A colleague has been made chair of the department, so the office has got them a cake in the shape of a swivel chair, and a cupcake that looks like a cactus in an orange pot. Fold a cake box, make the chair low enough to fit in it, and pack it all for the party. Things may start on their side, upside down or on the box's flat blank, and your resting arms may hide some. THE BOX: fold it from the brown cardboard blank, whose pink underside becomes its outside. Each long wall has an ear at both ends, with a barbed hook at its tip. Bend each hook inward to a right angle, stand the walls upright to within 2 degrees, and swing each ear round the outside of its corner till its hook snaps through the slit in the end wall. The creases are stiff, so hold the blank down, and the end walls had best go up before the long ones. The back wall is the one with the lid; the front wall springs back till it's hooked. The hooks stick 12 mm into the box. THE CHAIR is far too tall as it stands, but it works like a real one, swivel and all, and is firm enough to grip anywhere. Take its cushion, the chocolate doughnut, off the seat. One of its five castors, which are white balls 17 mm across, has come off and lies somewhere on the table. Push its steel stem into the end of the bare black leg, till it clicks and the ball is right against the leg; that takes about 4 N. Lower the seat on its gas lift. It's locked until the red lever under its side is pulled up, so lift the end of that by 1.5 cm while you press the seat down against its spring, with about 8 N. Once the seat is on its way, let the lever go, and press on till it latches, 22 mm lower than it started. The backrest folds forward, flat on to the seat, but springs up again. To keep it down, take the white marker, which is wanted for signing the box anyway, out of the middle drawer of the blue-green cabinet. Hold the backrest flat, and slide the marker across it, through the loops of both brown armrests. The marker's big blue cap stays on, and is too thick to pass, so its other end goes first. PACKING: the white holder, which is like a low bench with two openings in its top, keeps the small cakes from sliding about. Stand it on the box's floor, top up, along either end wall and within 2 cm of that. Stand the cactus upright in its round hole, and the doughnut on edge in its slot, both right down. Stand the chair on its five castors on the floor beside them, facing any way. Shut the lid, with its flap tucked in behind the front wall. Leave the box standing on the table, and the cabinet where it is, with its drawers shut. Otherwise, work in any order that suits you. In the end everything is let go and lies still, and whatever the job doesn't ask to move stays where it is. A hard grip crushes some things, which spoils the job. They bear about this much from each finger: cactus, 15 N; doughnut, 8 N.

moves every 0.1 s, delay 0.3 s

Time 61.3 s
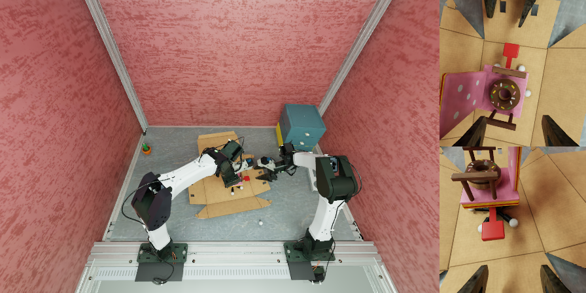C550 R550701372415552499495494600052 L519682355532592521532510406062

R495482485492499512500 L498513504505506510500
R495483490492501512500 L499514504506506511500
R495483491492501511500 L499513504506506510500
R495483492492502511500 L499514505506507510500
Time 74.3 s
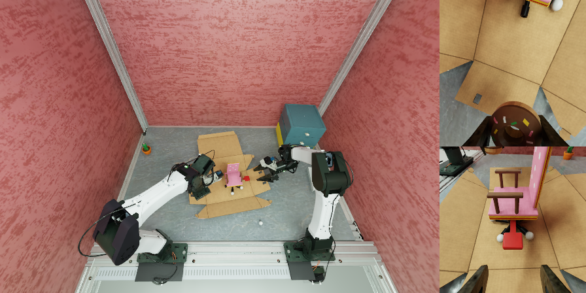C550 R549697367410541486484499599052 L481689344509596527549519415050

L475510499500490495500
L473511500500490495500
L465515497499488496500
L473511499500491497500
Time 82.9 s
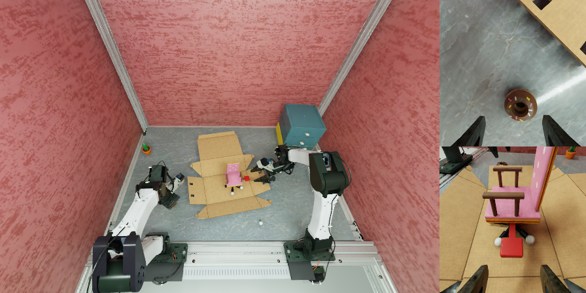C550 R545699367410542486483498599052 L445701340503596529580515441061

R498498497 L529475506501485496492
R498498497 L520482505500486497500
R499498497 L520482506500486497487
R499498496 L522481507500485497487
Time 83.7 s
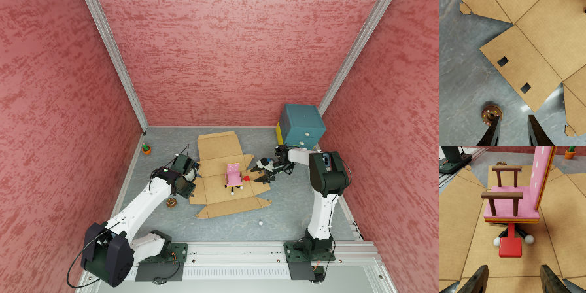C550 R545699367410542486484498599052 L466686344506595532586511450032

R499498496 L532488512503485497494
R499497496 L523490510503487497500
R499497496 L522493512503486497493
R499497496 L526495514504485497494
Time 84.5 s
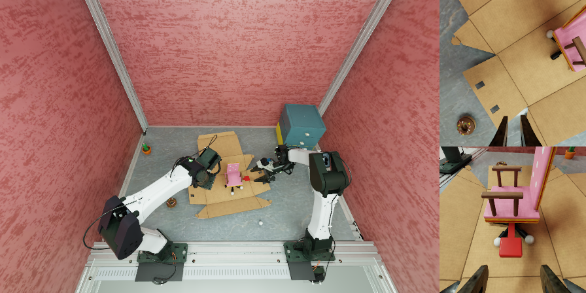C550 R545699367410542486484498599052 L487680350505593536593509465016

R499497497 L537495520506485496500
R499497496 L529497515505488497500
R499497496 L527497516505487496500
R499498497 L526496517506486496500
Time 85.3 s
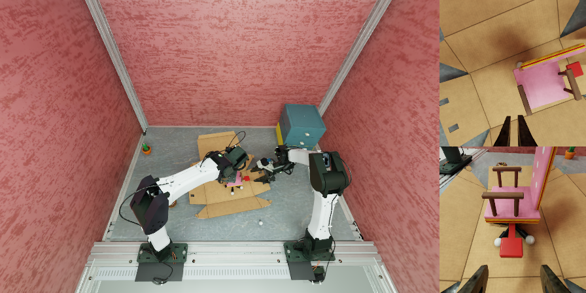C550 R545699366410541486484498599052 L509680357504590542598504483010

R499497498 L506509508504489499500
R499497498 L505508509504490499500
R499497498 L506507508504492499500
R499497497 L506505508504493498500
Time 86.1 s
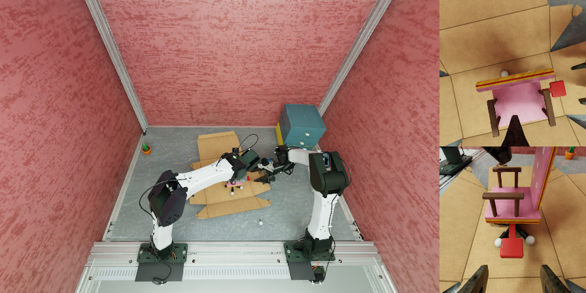C550 R545699366410541486484499599052 L519684360501589546600501496000

R499497499 L501500507503496500500
R499497499 L499498506503497500500
R499497499 L498499505503497500500
R499498499 L498499505503497501500
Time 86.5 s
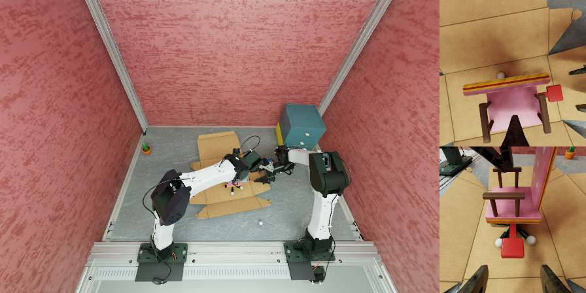C550 R545699366410541486484499599052 L520686361500588548600500500000

R499498499 L498499505503497501500
R499497500 L498499504502497501500
R499497500 L498500504502497501500
R499497500 L498500504502498501500
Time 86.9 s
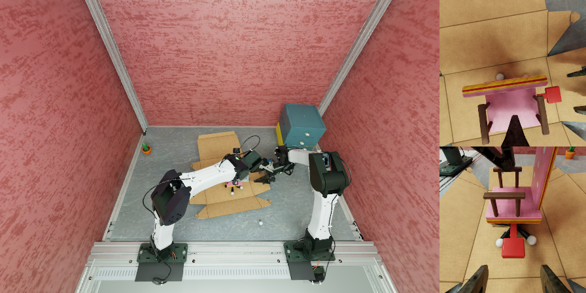C550 R545699366410541485484500599052 L521686361501588548600499500000

R499497500 L498500504502498501500
R499497500 L498500504502498501500
R499497500 L498500504502498501500
R499497500 L498500504502498501500
R499498500 L498500504502498501500
L498500503
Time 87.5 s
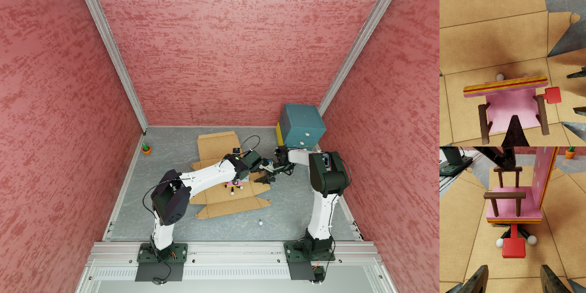C550 R545699366410541486484500599052 L521685361501587548600499501000

L499500503
L499500502
hold
hold
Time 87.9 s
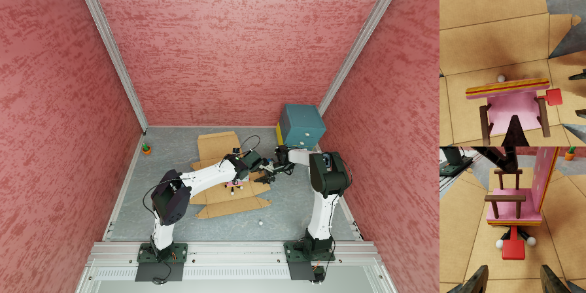C550 R545699366410541486484499599052 L520685362500587549600500502000

hold
R495503499 L500501501
R489505498 L500502501
R484507497 L500503500
R483506499 L500504500
R485505502501501500494 L499508500
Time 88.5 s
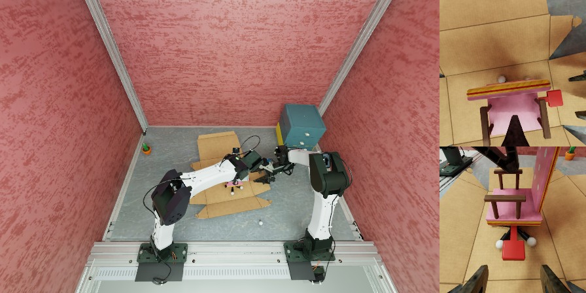C550 R544699365410541486484499599052 L520685362499587550600500502000

R487505504501502500494 L499512499
R492503506501502500491 L498516498
R496502506501501500494 L497519498
R499500507 L497519498
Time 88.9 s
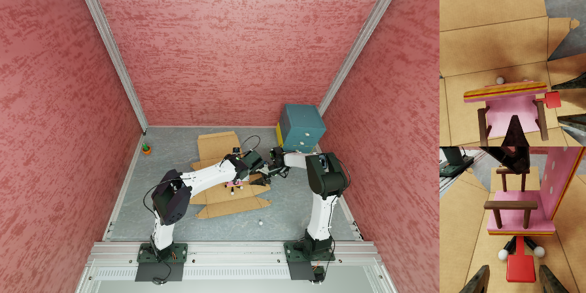C550 R539701363410541484483500599048 L521685363500586551600498502000

R500500505 L497514498
R500500505501501500493 L497513498
R500500506501501500493 L497513498
R500500506 L497515498
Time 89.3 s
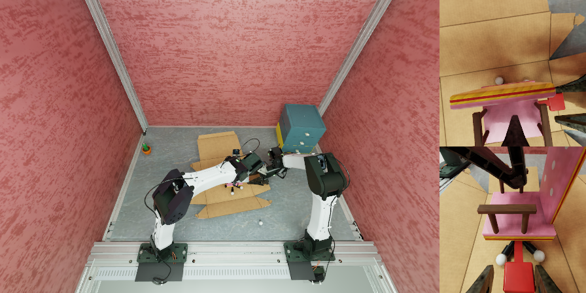C550 R537702363410541485483501599041 L521689363500586551600499502000

R500500505 L497515498
R500500505 L497513498
R500500505 L496510497
R500500505 L496508497
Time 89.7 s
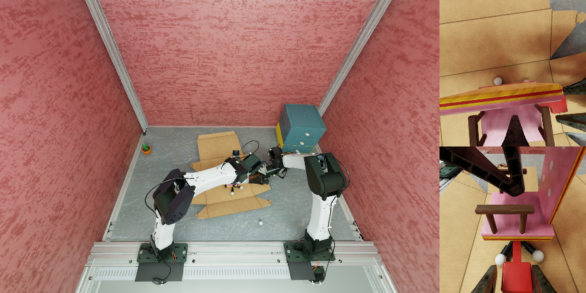C550 R537702364410540485484501599034 L521691363500586551600498502000

R500500504 L496507497
R500500504 L496506497
R500501503 L495506497
R500501502 L495506497
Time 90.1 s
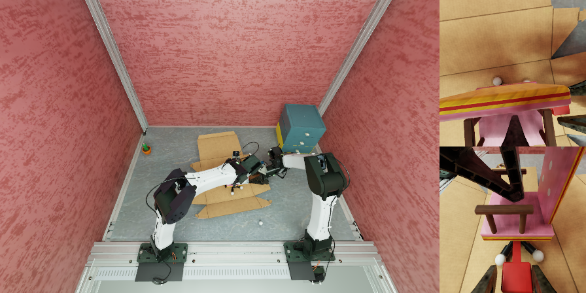C550 R537702364410540485484501599034 L521692363500586551600498502000

R500501502 L496506497
R500502502 L496506497
R500502502 L495506497
R500501502 L495506497
R501502501 L496506497
R501502501 L495506497
R501502501 L495506497
R500502501 L495506497
R501502501 L496506497
R501501501 L496506497
R501502501 L496505497
R500502501 L496505497
R500502502 L496505497
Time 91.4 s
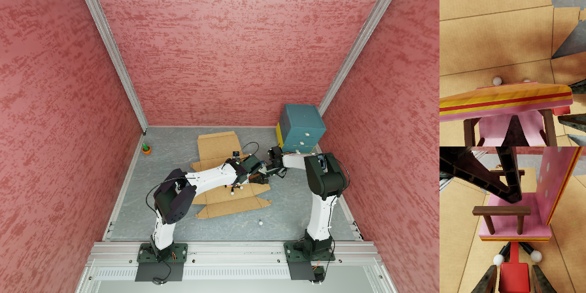C550 R537701364410540485484500599034 L521693363500586551600498502000

R501501502 L497505498
R501502501 L497504498
R501502501 L497504498
R501502501 L497504498
R501502501 L497504498
R501502501501500499494 L496507497498500502500
R501502501501500499494 L496509496
R501502501 L497510496
R501502501500500499494 L497511496497500502500
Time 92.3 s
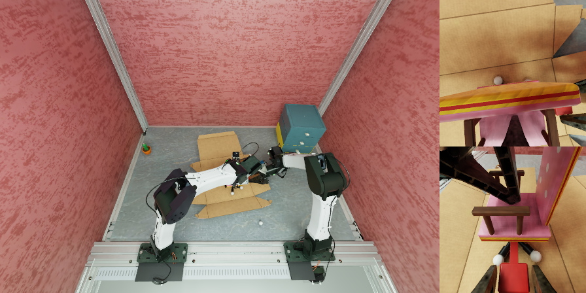C550 R537701364410540485484500599033 L521693363500586550600499502000

R501502501500500499494 L498511496497500502500
R500502501500500500495 L498511496497500501500
R500502502501500500495 L498508496
R501502501501500500495 L498507496
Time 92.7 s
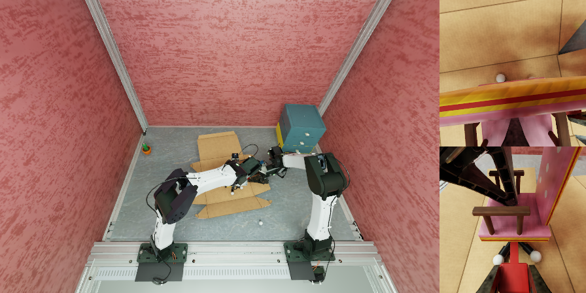C550 R537701364410540485484500599028 L520696362498587549600501502000

R501502501500500499505 L498507496
R501502501 L499507496
R500502501 L498507496
R500502501 L498507496
R501502502 L499507496
R500502501 L498508496
R500502501 L498507496
R500502502 L498508496
R501502501 L499507496
R501502501 L499507496
R500502501 L498508496
R500502501 L498508496
R501502501 L498508496
R500502501 L498507496
R500502501 L498507496
R501502501 L499507496
R501502501 L498507496
R500502501 L498508496
R500502501 L498508496
R501502501 L499507496
R501502501 L498507496
R500502501 L498507496
R500502501 L499507496
R501500501501500496500 L498510495497501501500
R501499501502500493500 L497513494496501502500
R501497502503500489500 L496516493495501502500
R501496501503500487500 L495519491494501503500
R501497501503500488500 L495519491494501503500
R501497501503500489500 L494521490493501504500
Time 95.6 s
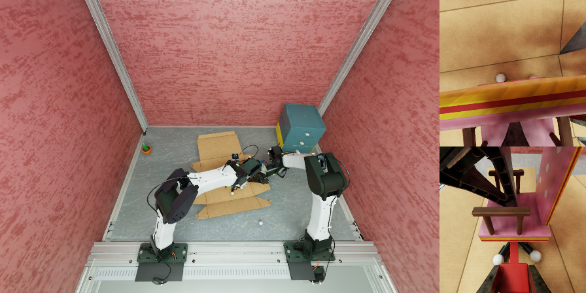C550 R537701365410542486484500599028 L520696362498587550600501503000

R501496501503500488500 L494524488492501504500
R501497501503500489500 L493524488491501504500
R501496501503500488500 L493527487491501504500
R501495501503500488500 L492529486490502505500
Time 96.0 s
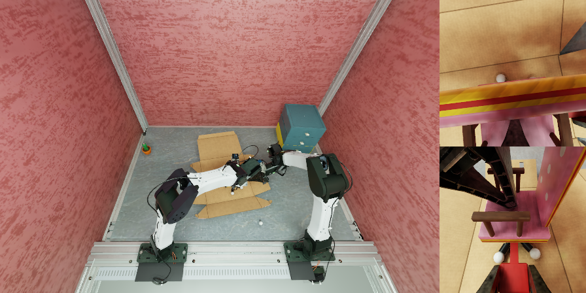C550 R537700365414549486484500599028 L520696362497587550600501503000

R501495501503500490500 L493527486490502504500
R502494501502501493500 L493525487490502504500
R502495500502501496500 L493524487490502504500
R502495501502501497500 L493523487490502504500
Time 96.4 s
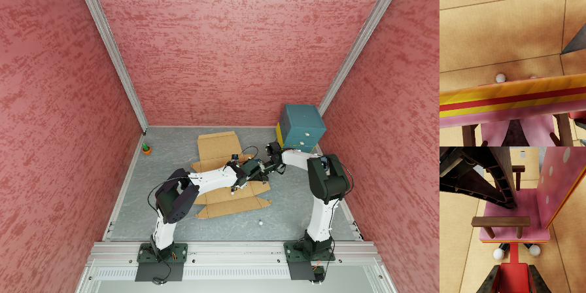C550 R537700365420558486483500599028 L520698362497587550600501503000

R501495501 L494524486490502504500
R501495501 L493524486490502504500
R501495501 L493524486490502504500
R501495501 L493523486490502504500
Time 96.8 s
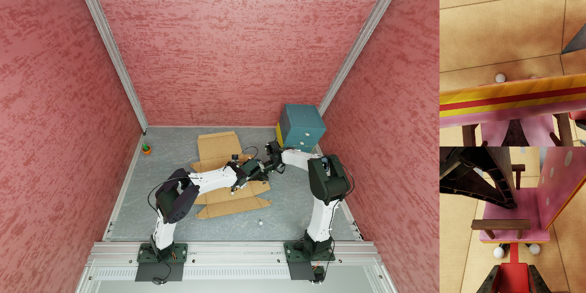C550 R537700365421560487484500599028 L520698362497586550600501503000

R501495501 L493523486490502505500
R501495500 L493523486490502505500
R501495501 L493523486490502505500
R501496501 L493523486490502505500
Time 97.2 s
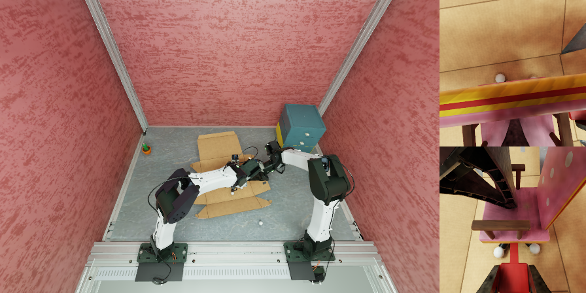C550 R537700365422561487484501599028 L520698362498586550600501503000

R501496501 L493523486490502505500
R500496500 L493523486490502505500
R500496500 L493523486490502505500
R500496500 L493523487490502505500
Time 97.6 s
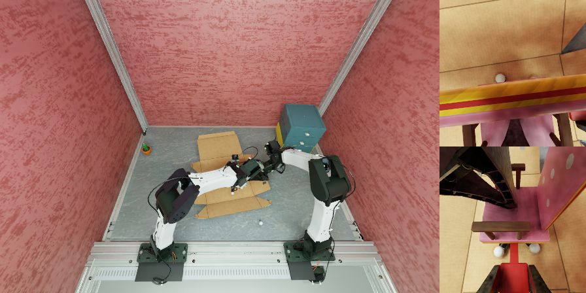C550 R537700365423563488484501599028 L520698362498586550600501503000

R501496501 L493523486490502505500
R501496501 L493523486490502505500
R500496500 L493523486490502505500
R500496500 L492523486490502505500
R500497500 L492523486490502505500
R499497500 L492523486490502505500
R499497500 L492523486490502505500
R500497500 L492523486490502505500
R500496500 L492523486490502505500
R500496500 L492523486490502505500
R499498500501499501514 L492523486490502505500
R499500500501499502506 L492523486490502505500
R500501500501499502512 L492526486490502505500
R500505500500499501506 L492528486490502505500
R505503499499499501505 L492530486490502505500
R509500500 L492531486490502505500
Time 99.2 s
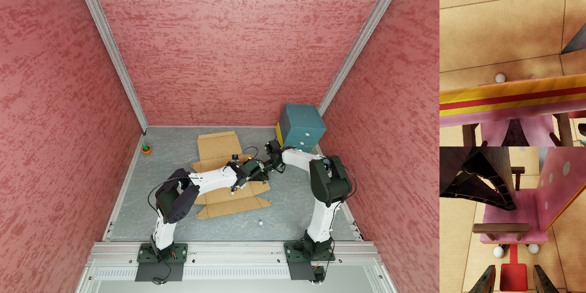C550 R537699365423563488484500599037 L520698362498586550600501503000

R510499501 L492530486490502505500
R510497501 L492529486490502505500
R508497499 L492528486490502505500
R508497498 L492529486490502505500
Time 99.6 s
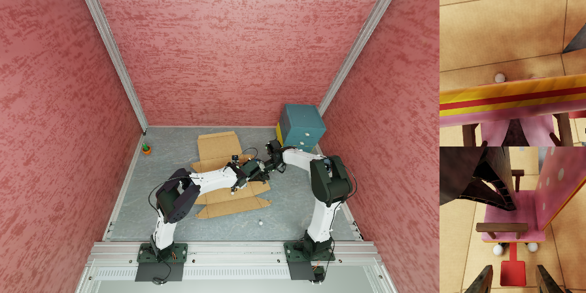C550 R539698365423563489484498599043 L520699362498586550600501503000

R508496498 L492529486490502504500
R505497498 L492528486490502504500
R503498498 L492529486490502505500
R501500497 L492530486490502505500
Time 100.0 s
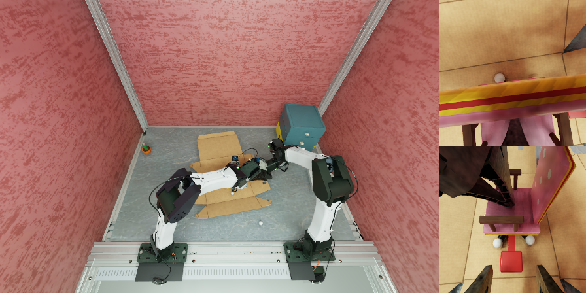C550 R541697366423563489484498599043 L520700362498586550600501503000

R500500498 L492530486490502505500
L492529486490502505500
L492527486490502505500
L492525486490502504500
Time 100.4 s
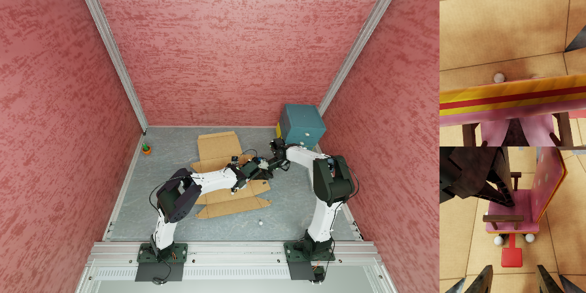C550 R542696366423563489484498599043 L520701362498586550600501503000

L492525486490502504500
L492525486490502504500
R500502499 L492525485490502504500
R500503499 L492525485490502505500
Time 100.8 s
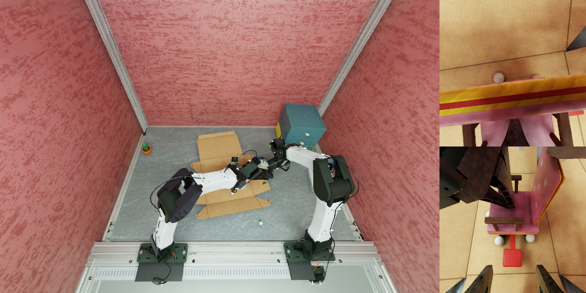C550 R542696366423563488484498599043 L520702362497586550600501503000

R500503499 L492525485490502505500
R500504499 L491525486490502505500
R500504499 L492525486490502504500
R501504499 L492525486490502504500
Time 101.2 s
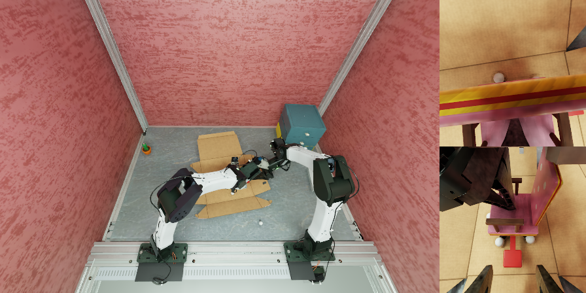C550 R542695366422562488483498599043 L520702362497586550600501503000

R501504500 L492525486490502504500
R501504500 L492525485490502505500
R500504500 L492525485490502505500
R500504499 L492525486490502504500
R500504499 L492525486490502504500
R500504499 L492525486490502504500
R500504499 L492525485490502505500
R500504499 L492525485490502505500
R500504499 L492525486490502504500
R500504499 L492525486490502504500
R500504499 L492525486490502504500
R500504499 L492525485490502505500
R500504499 L492525485490502505500
R500504499 L494520488492501503500
R500504499 L495515491493501502500
R500504499 L497510494495501501500
R500503499 L499505496497501500500
R500503500 L500500498498501499500
R500503500 L501495501500500499500
R500503500 L502482496
R500502500 L502470491
L503459486
L504449484
L509451476502500497514
L512460468503500497509
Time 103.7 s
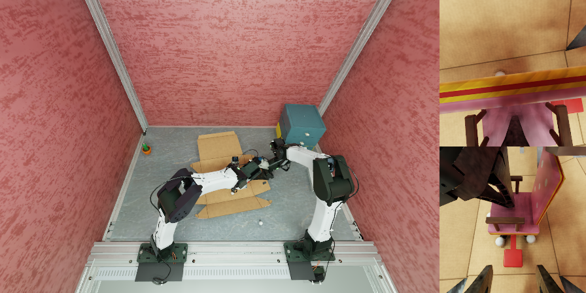C550 R542696366422562488483499599043 L520700361496587550600503503000

L510473469503499499506
R496501499500500500513 L511482467504499500509
R493502498500500499513 L513483469505497499511
R490503498500500499507 L517484466506497498506
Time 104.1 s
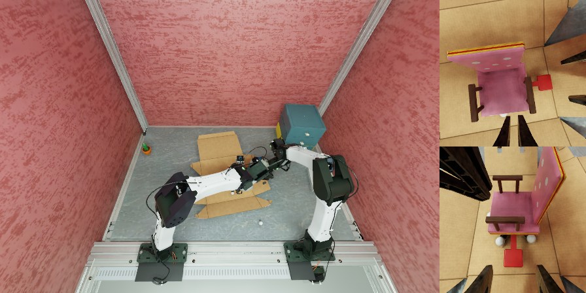C550 R542696366422562488483499599043 L525690354499586551600500501009

R491503498 L513486476505497498500
R491504497500500499513 L512491476505497499510
R491505497500501498513 L512496475505497501510
R490505496500501498507 L515497470506497501505
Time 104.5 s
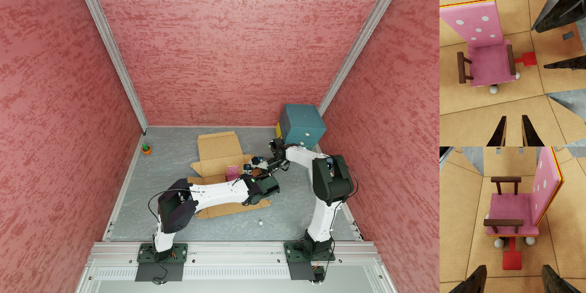C550 R541696366422562488484499599055 L530688343500584554600500499019

R492504497 L512496475504498501500
R492503499501501497513 L510500476504497501505
R492503500502501497513 L510504477505497501505
R491504499502501497507 L513508475506497501500
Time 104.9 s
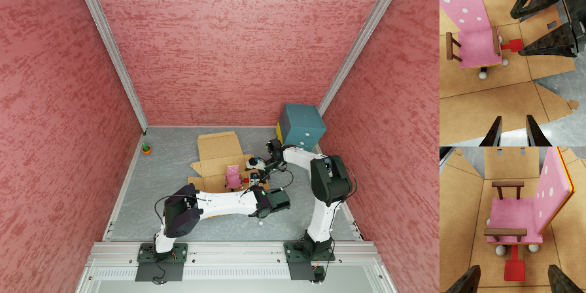C550 R538697365422562487483501599068 L536687334501581558600499499028

R491505498502500496513 L514516470506498502500
R492505499502501496513 L514520473505498501500
R492505500502501496507 L511522478505497501500
R495505501502501496500 L507515487504497500500
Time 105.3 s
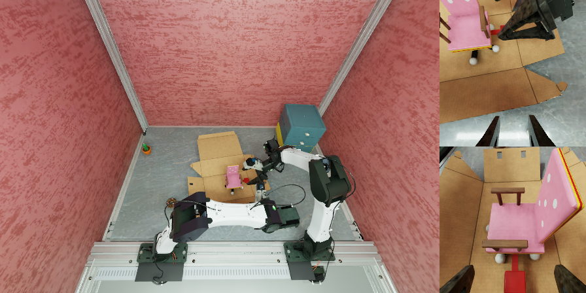C550 R535697364422561486483501599081 L542690325501579561600499500032

R498504501502501496500 L507511489504498499500
R500504501502501497500 L507507491504498499500
R501504501502501497500 L508507491503498499500
R501504501502501497500 L508508491
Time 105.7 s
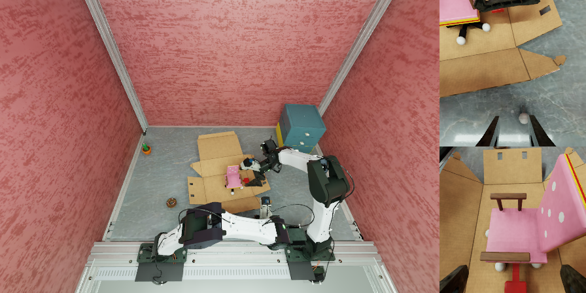C550 R532697364423562486483501599093 L546699315500576564600500500032

R501504501502501497500 L505507492502499500500
R501504500502501497500 L504504494
R501504500502501497500 L503503495
R501504500502501497500 L504502496503500501500
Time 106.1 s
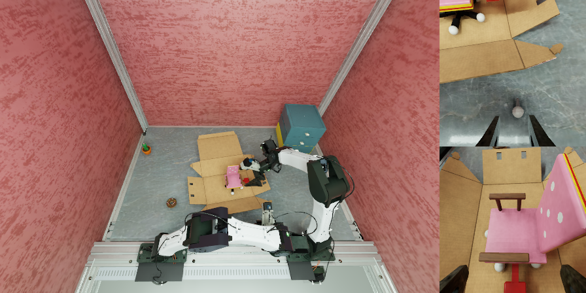C550 R532698364423562486483501599093 L549703312500575566600499501032

R501504500502500497500 L503503496
R501503500503500497500 L503503495
R501503500503500497500 L502501497
R501503500503500497500 L501499499
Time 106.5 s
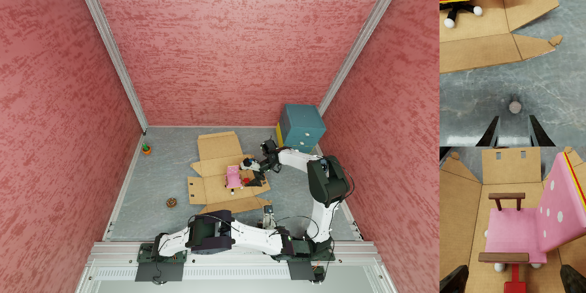C550 R532698364423562486484502599093 L550705310500574567600498501032

R501503500503500497500 L500497500
R501503500502500497500 L499497501
R501502500502500497500 L499497501
L499497501
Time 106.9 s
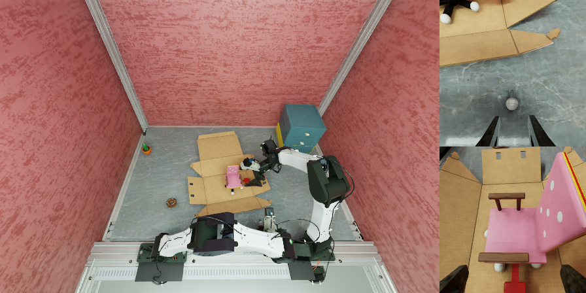C550 R532698364423562486484502599093 L551706309501574567600498501032

L499497501
L499497501
L499497500
L499497500
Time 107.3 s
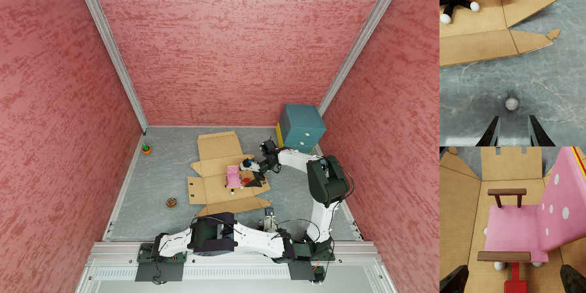C550 R532699364424564487484501599093 L551706309501574567600498501032

R500498501 L498497500
R500498501 L497498500
R499497501 L496499500
R499497500 L496499500
